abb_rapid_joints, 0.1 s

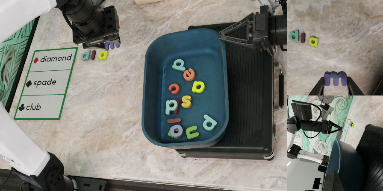R joints 15 115 42 65 -75 68, 320 -48 132, -1 100 -4, 24 -3 -97, 0. L joints -15 102 78 -60 -5 -29, 341 229 104, 12 5 -99, 26 -97 -2, 36. Camera -121 -205 779, 40 40 -83, 17 -92 -36
T_ROB_R: MoveAbsJ [14.9,115.5,42.1,65.2,-75.2,68.4], vmax, fine, tool0;
T_ROB_R: g_MoveTo 0.0;
T_ROB_L: MoveAbsJ [-15.0,101.7,78.2,-59.9,-4.8,-29.5], vmax, fine, tool0;
T_ROB_L: g_MoveTo 36.2;

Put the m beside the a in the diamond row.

T_ROB_L: MoveAbsJ [-11.6,103.4,74.7,-50.9,-3.3,-20.5], vmax, fine, tool0;
T_ROB_L: g_MoveTo 32.5;
